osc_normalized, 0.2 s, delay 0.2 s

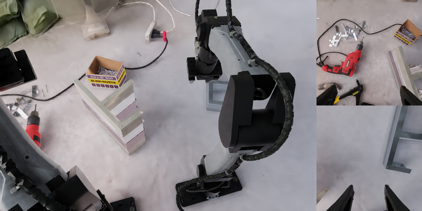R 305 -227 164, 21 -5 -98, -22 -98 0, 49. L 254 265 362, 54 13 -83, 22 -98 -1, 93. Camera -123 31 712, 55 -15 -82, -26 -96 0

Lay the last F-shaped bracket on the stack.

[0.011, -0.094, -0.067, -0.012, -0.011, -0.053, -0.07, 0.000, 0.000, 0.000, 0.000, 0.000, 0.000, -1.00]
